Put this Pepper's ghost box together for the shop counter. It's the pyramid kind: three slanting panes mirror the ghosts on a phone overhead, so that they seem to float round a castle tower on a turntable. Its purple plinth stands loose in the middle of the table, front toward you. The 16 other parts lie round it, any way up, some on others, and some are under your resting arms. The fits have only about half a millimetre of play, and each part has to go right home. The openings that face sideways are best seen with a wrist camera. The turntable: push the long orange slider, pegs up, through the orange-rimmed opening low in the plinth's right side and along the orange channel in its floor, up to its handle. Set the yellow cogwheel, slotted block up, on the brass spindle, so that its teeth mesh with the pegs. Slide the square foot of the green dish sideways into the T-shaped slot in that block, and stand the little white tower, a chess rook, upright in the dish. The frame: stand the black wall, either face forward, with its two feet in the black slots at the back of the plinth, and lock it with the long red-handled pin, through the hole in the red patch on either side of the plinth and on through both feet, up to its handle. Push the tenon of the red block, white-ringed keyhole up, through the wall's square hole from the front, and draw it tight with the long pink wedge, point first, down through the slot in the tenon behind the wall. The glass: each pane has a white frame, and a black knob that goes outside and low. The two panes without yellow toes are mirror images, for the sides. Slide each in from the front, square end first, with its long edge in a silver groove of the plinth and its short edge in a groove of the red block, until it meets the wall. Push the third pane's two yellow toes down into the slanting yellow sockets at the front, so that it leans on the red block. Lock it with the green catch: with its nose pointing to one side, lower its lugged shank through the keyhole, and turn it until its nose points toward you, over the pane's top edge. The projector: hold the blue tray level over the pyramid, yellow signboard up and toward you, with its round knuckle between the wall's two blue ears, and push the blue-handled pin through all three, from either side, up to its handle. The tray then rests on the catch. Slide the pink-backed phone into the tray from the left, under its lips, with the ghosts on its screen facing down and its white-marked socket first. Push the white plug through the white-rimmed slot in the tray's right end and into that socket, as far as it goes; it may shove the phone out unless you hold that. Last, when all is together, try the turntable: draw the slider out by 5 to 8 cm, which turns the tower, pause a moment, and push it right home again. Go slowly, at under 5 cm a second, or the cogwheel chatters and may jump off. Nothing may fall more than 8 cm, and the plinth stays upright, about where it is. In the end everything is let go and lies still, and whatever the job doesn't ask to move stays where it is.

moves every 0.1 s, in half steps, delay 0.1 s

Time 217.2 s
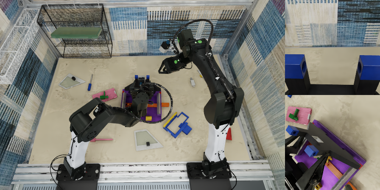C559 R520669388441579516572543554031 L496688387503510599600499497076

L489492493
L489492493
L489492493
L490494495
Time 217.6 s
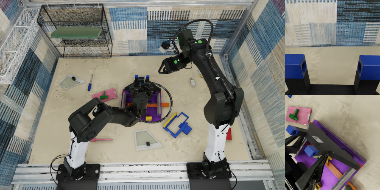C559 R520669388441579516572543554031 L496688387504511599600499496076

L492494497
L494494500
L496492500
L500490500
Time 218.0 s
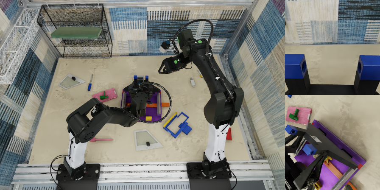C559 R520669388441579516572543554031 L495689387503512599600499497076

L500490500
L500490500
L500490500
L500490500
L500492500
L502492500
